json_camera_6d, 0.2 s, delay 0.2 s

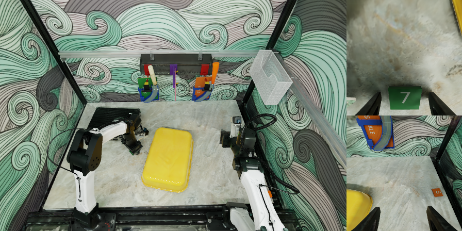R 267 74 817, -1 -43 90, 100 -2 0, 62. L -230 199 999, 1 64 77, 71 54 -46, 63. Camera 908, 0 -64 -77
{"right": {"position": [0.267, 0.074, 0.817], "rotation": [-0.017, -0.904, -0.428, 1.000, -0.019, 0.000], "gripper": 0.062}, "left": {"position": [-0.230, 0.199, 0.999], "rotation": [0.708, -0.546, 0.447, 0.706, 0.540, -0.458], "gripper": 0.063}}

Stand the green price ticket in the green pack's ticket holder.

{"right": {"position": [0.267, 0.074, 0.817], "rotation": [-0.017, -0.904, -0.428, 1.000, -0.019, 0.000], "gripper": 0.063}, "left": {"position": [-0.229, 0.199, 1.000], "rotation": [0.712, -0.541, 0.448, 0.702, 0.542, -0.461], "gripper": 0.000}}
